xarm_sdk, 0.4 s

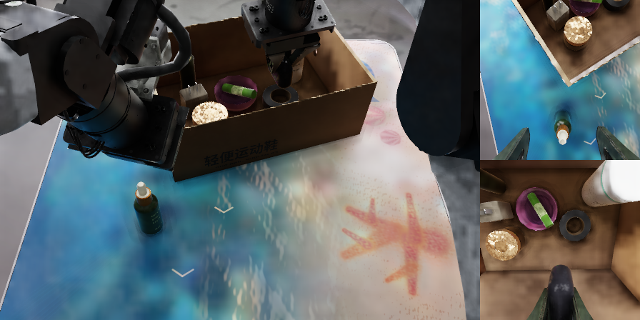R 432 -32 134, 16 4 -99, 32 -95 2, 21. L 277 133 143, 46 -8 -89, -23 -97 -3, 67. Camera -81 21 554, 63 0 -78, 1 -100 0
right.set_servo_cartesian([431.9, -31.6, 133.5, 179.1, -9.4, 18.6])
right.set_gripper_position(197)
left.set_servo_cartesian([277.1, 132.6, 143.0, -178.1, -27.6, -14.2])
left.set_gripper_position(618)

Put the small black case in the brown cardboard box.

right.set_servo_cartesian([428.3, -17.7, 110.8, 179.6, -9.3, 18.7])
right.set_gripper_position(59)
left.set_servo_cartesian([258.9, 137.5, 137.5, -179.8, -29.5, -18.0])
left.set_gripper_position(623)
